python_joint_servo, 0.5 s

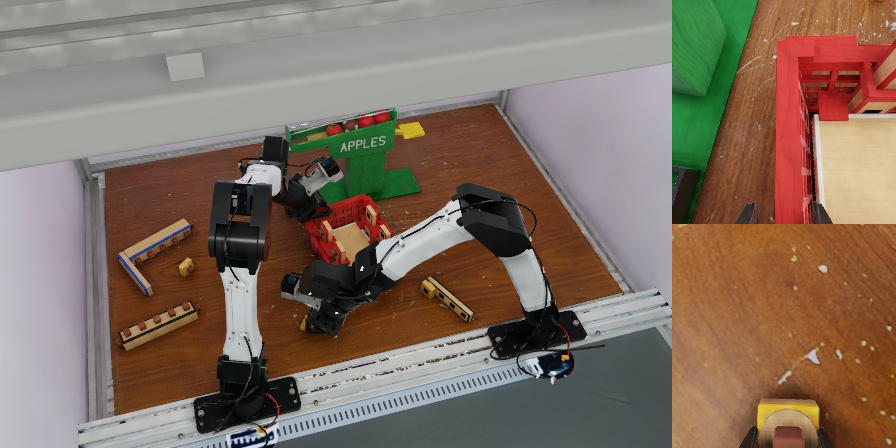R joints 78 116 74 -20 10 19, 141 141 19, 29 39 -87, 82 -58 1, 30. L joints -20 110 77 -29 38 49, 381 54 104, 13 -71 -69, -98 -19 0, 27. Camera -598 311 1164, 65 -19 -74, -27 -96 1
right.servo_j([1.363, 2.026, 1.292, -0.352, 0.183, 0.333])
right.gripper.move(0.030)
left.servo_j([-0.352, 1.912, 1.350, -0.515, 0.665, 0.854])
left.gripper.move(0.027)

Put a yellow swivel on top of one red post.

right.servo_j([1.363, 1.967, 1.352, -0.471, 0.183, 0.333])
right.gripper.move(0.000)
left.gripper.move(0.028)
